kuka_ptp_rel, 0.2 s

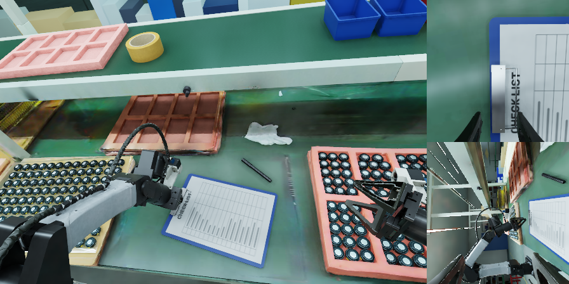R joints -7 49 21 20 -64 82, 255 -189 234, 54 84 -6, -3 -6 -100, 77. L joints -6 87 48 -29 3 7, 320 272 48, 35 -8 -93, -22 -98 0, 41. Camera -1 5 708, 63 19 -75, 12 -98 -15

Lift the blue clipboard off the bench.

R: PTP_REL {A1 0.25, A2 -0.06, A3 -0.04, A4 0.06, A5 0.31, A6 0.09}
R: GRIP(78.3)
L: PTP_REL {A1 0.26, A2 1.25, A3 0.14, A4 1.15, A5 0.08, A6 0.21}
L: GRIP(41.4)
